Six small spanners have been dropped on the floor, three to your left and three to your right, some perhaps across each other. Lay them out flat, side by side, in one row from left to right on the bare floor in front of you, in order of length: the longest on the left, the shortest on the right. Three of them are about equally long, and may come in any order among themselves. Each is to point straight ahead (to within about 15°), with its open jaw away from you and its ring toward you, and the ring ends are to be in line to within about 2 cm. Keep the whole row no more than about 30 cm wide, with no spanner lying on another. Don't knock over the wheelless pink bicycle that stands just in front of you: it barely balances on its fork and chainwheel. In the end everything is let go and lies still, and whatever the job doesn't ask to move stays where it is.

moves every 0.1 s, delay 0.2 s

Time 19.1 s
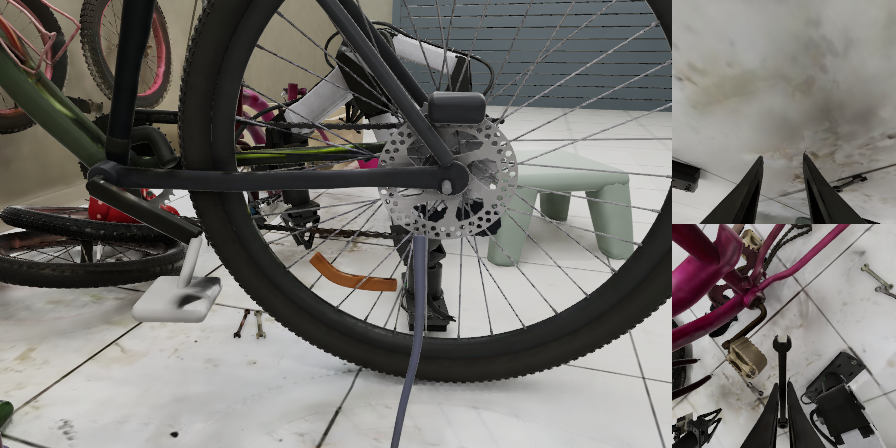C519 R507559645466593511582524553007 L483607530512599499454506588039

R491489462492495505495 L493487484501493504500
R490492462492495503495 L493487483501493503500
R488495462493496501495 L494487482501492503500
R488496462494495499495 L494488482501492503500
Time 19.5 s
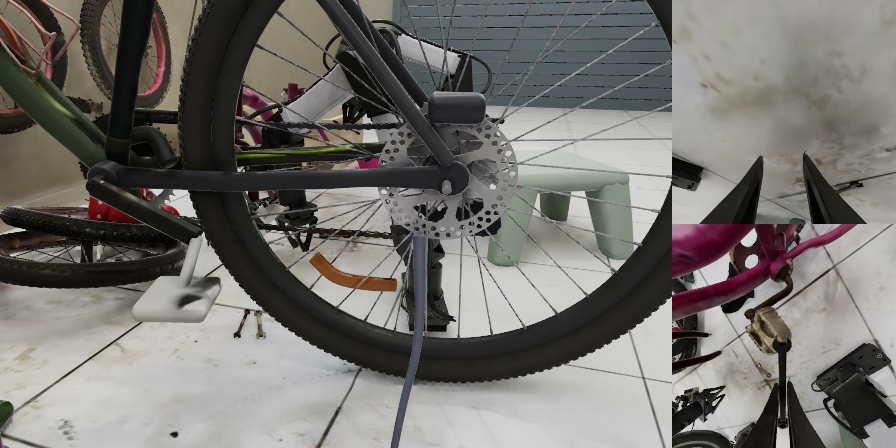C519 R505558633463593500574529560007 L481606525512599499447507585039

R489498462495495497495 L495488482501492503500
R488498462496495496495 L495488482501492503500
R488498462498494496495 L495487482501492503495
R489499462499493495495 L495487482501492503495
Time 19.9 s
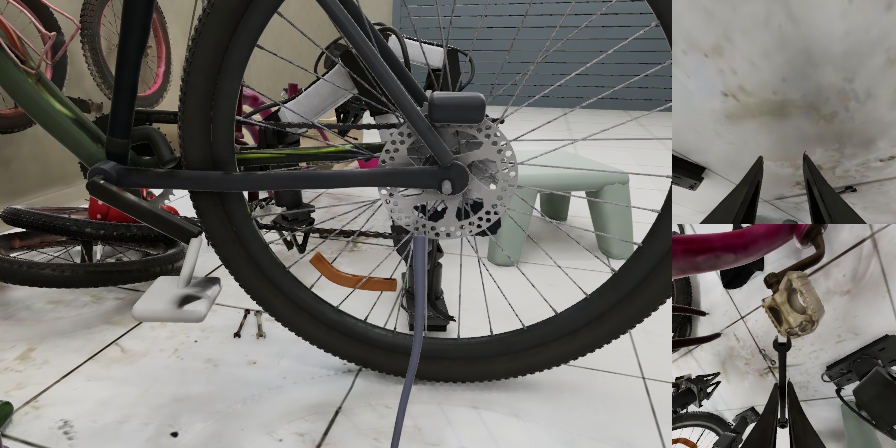C519 R503561619470595492569527567007 L480605519510599500441506580039

R490499462501493495495 L495488483501493503500
R490500461502493494495 L495488482501493503500
R490502461503493494495 L496488482500493502500
R491503462504492494495 L496487481500492502500
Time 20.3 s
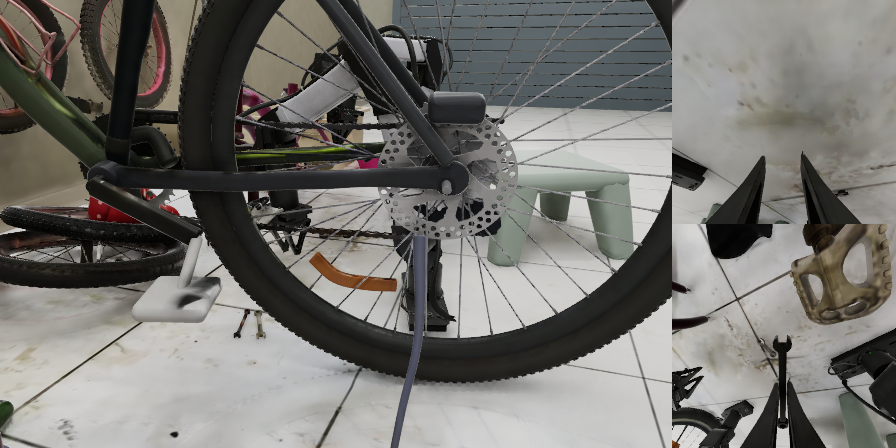C519 R500567604485599493564515576007 L477604513509600501433505574034

R492505462504492495495 L496488482500492503500
R492506462503492496495 L495487482501492503500
R493507463502491497495 L496487481501493503500
R493507463501491499495 L497488481500493502500
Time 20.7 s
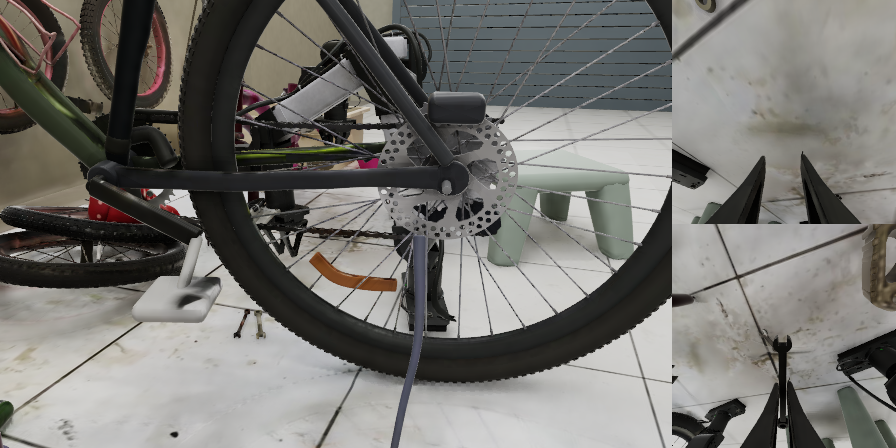C519 R497572591495600500556503583007 L476602508508600500427506568034

R493507462499490500495 L497488482500493502500
R492508460498490501495 L497488482500493502500
R492509461498490502495 L496487482500492503500
R492510460497489502495 L495487482501492503500
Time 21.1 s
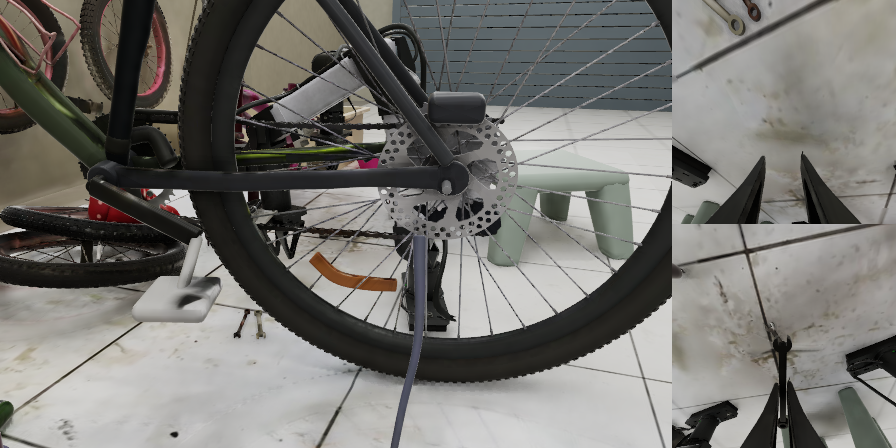C519 R497579579500600505547496588007 L475601502508600500422506562034

R493511461497488502495 L495486482501493504500
R493511461497488502495 L495486482500493503500
R493512461497487502495 L495486481500493503500
R493512461497487502495 L494486481500492504500
